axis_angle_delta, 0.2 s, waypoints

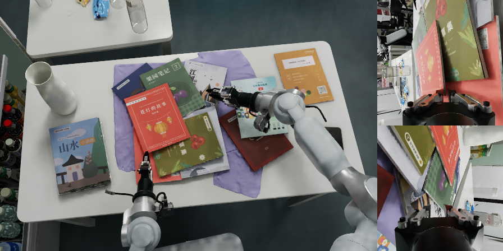R 674 -183 56, 55 70 -46, 29 36 89, 26. L 503 74 40, 88 -13 -46, -45 6 -89, 9. Camera 185 -4 1133, 33 -7 -94, -20 -98 0

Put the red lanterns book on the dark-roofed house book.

right position: 0.0 0.0 0.0; rotation: -0.60 0.57 -0.56 0.1; gripper: 2.6
left position: 0.0 0.0 4.0; rotation: -0.15 -0.99 0.00 12.0; gripper: 0.0
